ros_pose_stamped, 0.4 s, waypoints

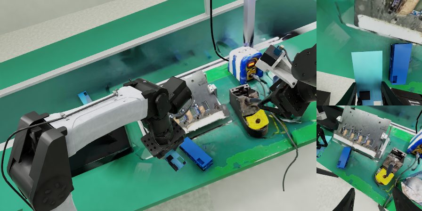R 150 -152 222, 65 39 -65, 52 -85 1, 60. L 193 122 100, 9 3 -100, 29 -96 0, 38. Camera -216 128 710, 70 -4 -72, -28 -93 -23
right_pose: {position: {x: 0.1496, y: -0.1516, z: 0.2221}, orientation: {x: -0.874, y: -0.249, z: -0.403, w: 0.111}}
right_gripper: {position: 0.0600}
left_pose: {position: {x: 0.1935, y: 0.1219, z: 0.1003}, orientation: {x: -0.988, y: -0.146, z: -0.045, w: 0.008}}
left_gripper: {position: 0.0384}

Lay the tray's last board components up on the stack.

right_pose: {position: {x: 0.1608, y: -0.1702, z: 0.2340}, orientation: {x: -0.856, y: -0.261, z: -0.426, w: 0.130}}
right_gripper: {position: 0.0603}
left_pose: {position: {x: 0.1881, y: 0.1113, z: 0.1010}, orientation: {x: -0.985, y: -0.162, z: -0.052, w: 0.023}}
left_gripper: {position: 0.0273}
